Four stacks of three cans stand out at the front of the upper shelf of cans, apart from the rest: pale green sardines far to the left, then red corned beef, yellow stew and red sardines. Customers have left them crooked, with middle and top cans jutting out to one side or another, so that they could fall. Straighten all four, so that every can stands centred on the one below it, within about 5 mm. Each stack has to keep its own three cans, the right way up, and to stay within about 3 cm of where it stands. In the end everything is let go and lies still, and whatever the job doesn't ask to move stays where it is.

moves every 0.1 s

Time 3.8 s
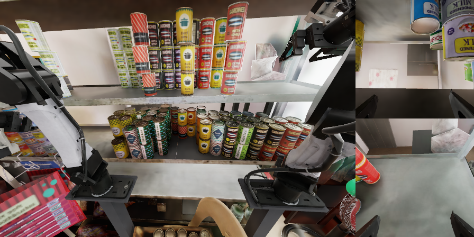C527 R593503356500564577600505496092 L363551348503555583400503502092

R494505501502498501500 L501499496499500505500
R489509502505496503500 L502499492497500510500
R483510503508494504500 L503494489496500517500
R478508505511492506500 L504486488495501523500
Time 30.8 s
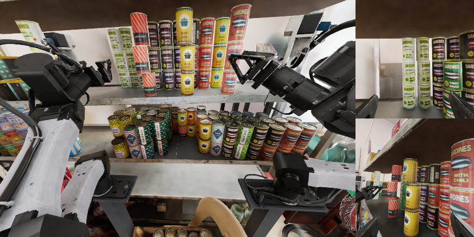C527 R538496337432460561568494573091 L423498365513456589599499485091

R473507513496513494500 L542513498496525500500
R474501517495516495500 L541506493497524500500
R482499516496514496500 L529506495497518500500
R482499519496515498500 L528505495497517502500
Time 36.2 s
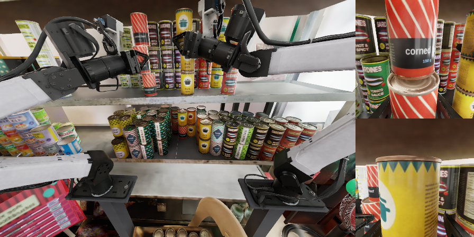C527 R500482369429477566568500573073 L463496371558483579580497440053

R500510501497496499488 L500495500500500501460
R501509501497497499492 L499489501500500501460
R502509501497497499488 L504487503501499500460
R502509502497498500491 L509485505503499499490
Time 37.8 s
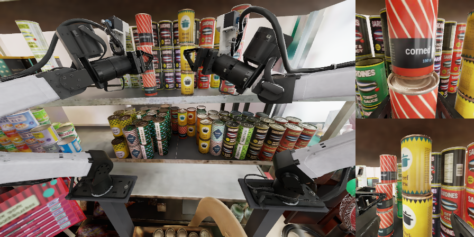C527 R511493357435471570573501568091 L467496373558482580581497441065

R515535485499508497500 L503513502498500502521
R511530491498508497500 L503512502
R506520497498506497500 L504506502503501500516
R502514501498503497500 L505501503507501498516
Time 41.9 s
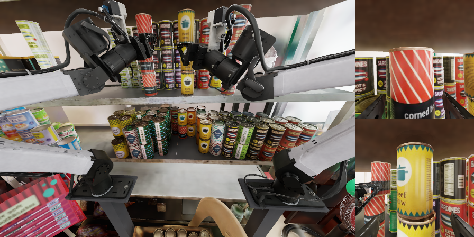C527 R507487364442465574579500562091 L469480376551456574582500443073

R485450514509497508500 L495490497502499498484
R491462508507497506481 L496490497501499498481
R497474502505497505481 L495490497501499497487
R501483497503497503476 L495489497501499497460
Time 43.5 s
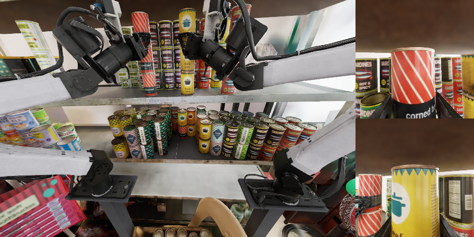C527 R504479367442461572578499562053 L467480372550455574583500444054

R500500501502498502490 L498503499500499499524
R499501500 L499503505495499501520
R497501500 L499501510492498502500
R498500499501498501524 L501500510490499502500
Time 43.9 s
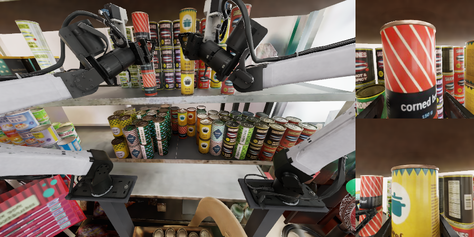C527 R504479367442460571578499563053 L468485374553462576583502444075

R499499498501499501524 L500495509491499500500
R499497502496499499520 L498495505495499498489
R500494505492500497500 L497494502498499497489
R500495508489500496500 L495494499500499497482
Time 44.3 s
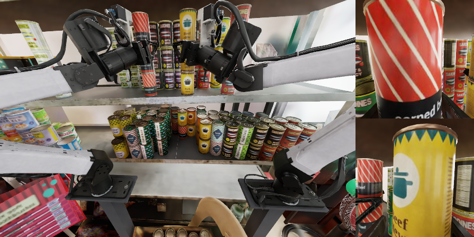C527 R501486369438472574577496563076 L470487376554471579582500443062

R504487507489501499500 L495495499501499497487
R506486504493501502488 L495494498501499497483
R507484502498501505488 L496495498501499497489
R506485499501500506482 L496494498501499497527
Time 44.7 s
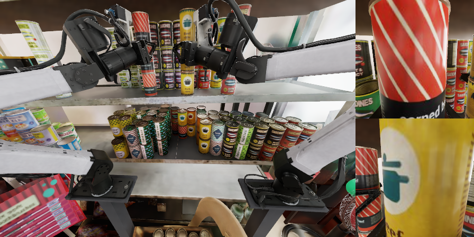C527 R500488371437482576577498563065 L470487377554471579583500444051

R504487498502499504488 L496494498501499497527
R504487497502499504484 L496509499497499498516
R503487497502499504489 L497524500494499500500
R503487497502499504491 L497529502493499500500
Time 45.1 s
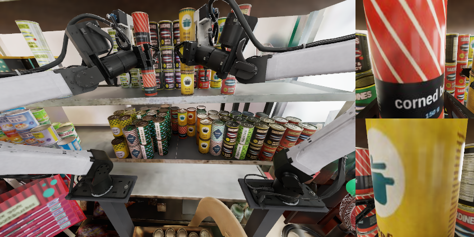C527 R500488371438482576578498563052 L470491377554474580583500444077

R503487497502499504528 L497533502493499501500
R504486497502499504528 L497534501493499501500
R511496488502500504530 L498537501492498502500
R517507480503500504514 L498534502492498502500
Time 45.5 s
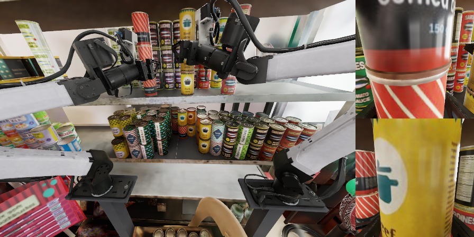C527 R502488370438480576578499563088 L470503377555483581583499444077

R520514478503501503507 L496527502494498500500
R520520476502502501500 L496515501497498499487
R520524476502503500500 L496506500498498498487
R517520480502503500500 L496499500500498497493
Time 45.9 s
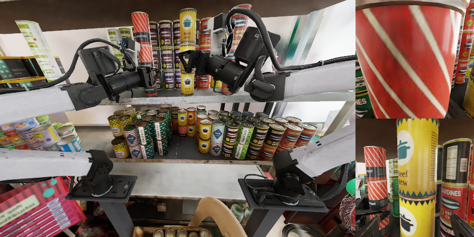C527 R508494361439476575577500563091 L470508377555487582583499444065

R518519480502504500500 L496497500500499497487
R519522478502504500500 L497495500501499497487
R517520482502504499500 L498494499501499497494
R511509492501503499500 L498494499501499497489
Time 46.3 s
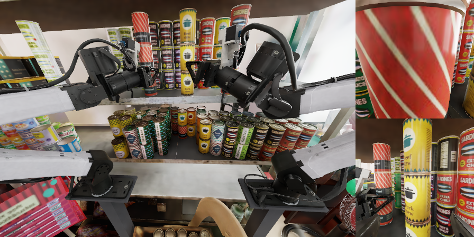C527 R513500354440473575578500563091 L470508377555486582583499444052

R505499499501502500500 L497493500501499497489
R501498500 L497493500501499497540
L497492500501499497540
L490491486505499495524
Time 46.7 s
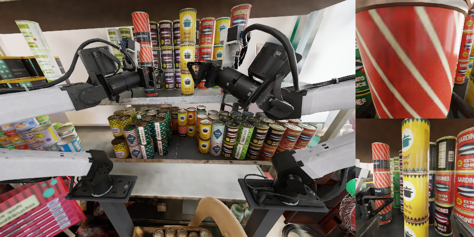C527 R514500354440473576578500562091 L470508377555486582583499444090

L482490473509499494500
L483493477507498495500
L482490478508497495500
L484493480507497496500
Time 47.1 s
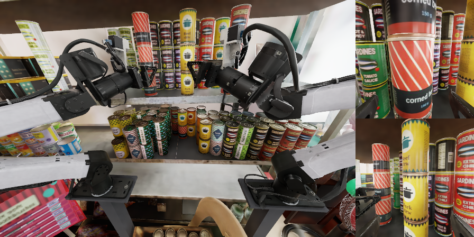C527 R514500354441473576579500562091 L465506369556476580582499442091

L483494479507497496500
L483493482506496496500
L485495486505496497500
L486497489504496497500
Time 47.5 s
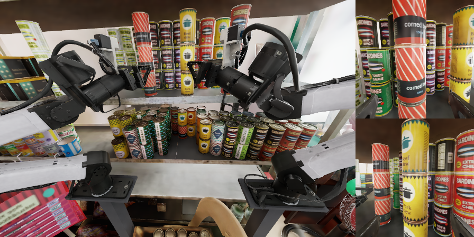C527 R514500354441473576579500561091 L462504362555469578582499442091

L487497491503496497500
L489498492503496498500
L490498493502496498500
L490498495502496498500
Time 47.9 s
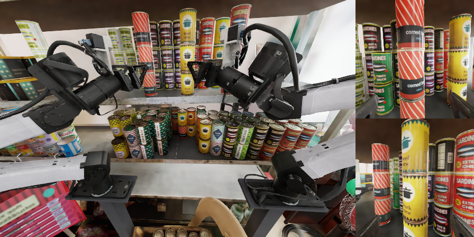C527 R514500354441473576579500561091 L460503359554465577582500443091

L491496498501497498500
L492494499501497498500
L494495499
L494495499
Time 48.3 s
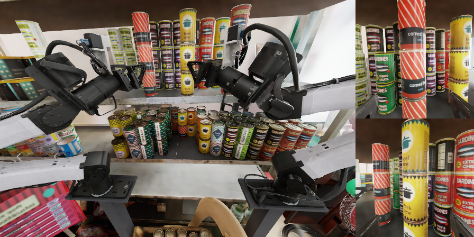C527 R514500354441473576579500562091 L459503359552465578583500444091

L495495499
L495495499
L495495499
L495494499500500497500
L495495499
L495494498500500497500
L496494498501500497500
L496494498501500497500
L495494498500500497500
L496494498500500497500
L495494498500500497500
L495494499500499497500
L495494499500499497500
L495494499500499497500
L495494498501500497500
L495494498501500497500
L496494498
L496494498
L496494498
L496495498
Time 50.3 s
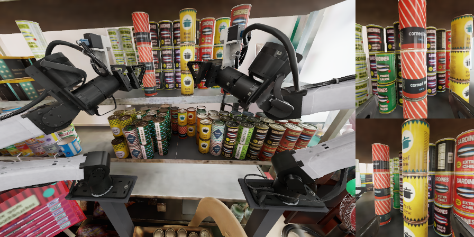C527 R514500354441473576579500562091 L459503359552465578583500445091

L496494498
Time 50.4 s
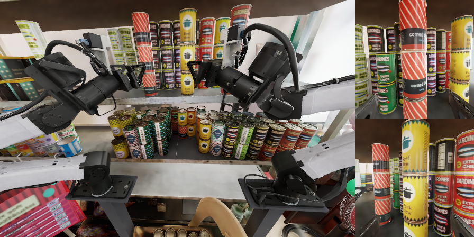C527 R514500354441473576579500562091 L459502359552465578583500445091

done
